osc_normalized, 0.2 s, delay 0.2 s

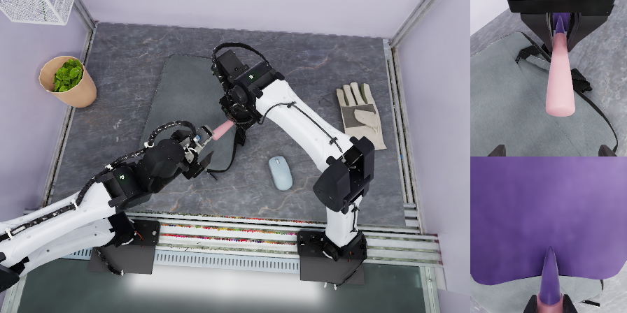R 323 0 148, 16 15 -98, -67 -71 -22, 18. L 234 88 163, 70 -44 -56, -65 -72 -25, 71. Camera -15 -12 846, 31 1 -95, 6 -100 1

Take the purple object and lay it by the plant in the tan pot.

[0.001, 0.001, 0.002, 0.000, 0.000, 0.000, 1.00, 0.001, 0.000, -0.002, 0.006, 0.003, 0.001, -0.51]
